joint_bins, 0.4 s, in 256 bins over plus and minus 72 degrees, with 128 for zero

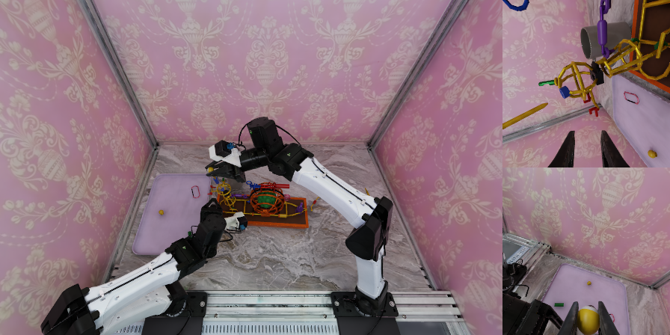R joints 48 114 119 -30 -47 -35, 278 172 373, -11 95 -29, 95 19 26, 19. L joints -47 51 24 1 -46 80, 270 190 193, 95 4 -31, -31 16 -94, 26. Camera -120 58 882, 63 0 -78, 0 -100 0

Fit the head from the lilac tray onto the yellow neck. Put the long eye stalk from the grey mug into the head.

128 127 126 130 128 129 0 128 128 128 128 128 128 69
